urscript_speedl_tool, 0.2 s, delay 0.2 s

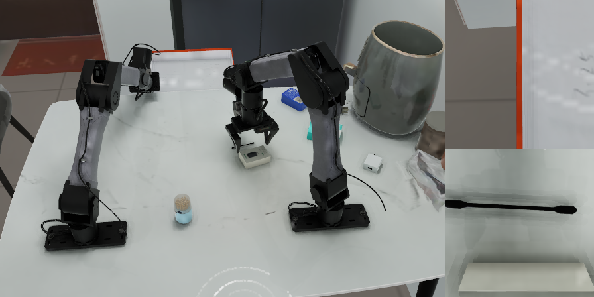R 67 918 998, 1 100 -6, 93 1 36, 91. L -282 952 1354, -2 64 77, 100 -2 4, 3. Camera 967, -1 68 73, 100 2 0

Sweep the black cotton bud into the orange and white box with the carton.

speedl(in_tool([-0.003, -0.001, 0.002, -0.01, 0.00, -0.01]), a=5) # right
rq_move(1) # right
speedl(in_tool([0.000, 0.000, 0.000, 0.00, 0.00, 0.00]), a=5) # left
rq_move(253) # left
